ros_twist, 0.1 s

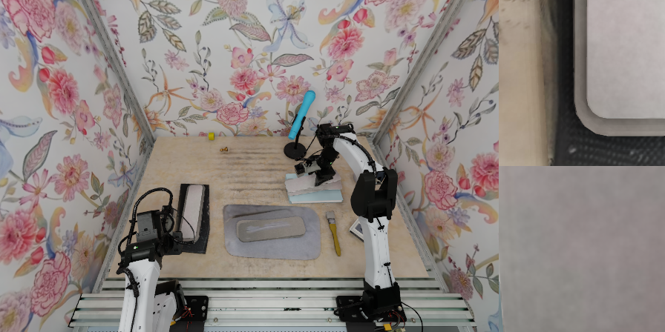R 452 -192 82, -4 19 -98, 96 28 1, 57. L 187 330 93, 49 1 -87, 2 -100 0, 38. Camera -124 67 863, 64 1 -77, 0 -100 -1

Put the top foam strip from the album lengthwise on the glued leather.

right_twist: {linear: {x: -0.189, y: 0.185, z: 0.016}, angular: {x: -0.01, y: -0.02, z: -0.14}}
right_gripper: {position: 0.052}
left_twist: {linear: {x: 0.000, y: 0.000, z: 0.000}, angular: {x: 0.00, y: 0.00, z: 0.00}}
left_gripper: {position: 0.038}
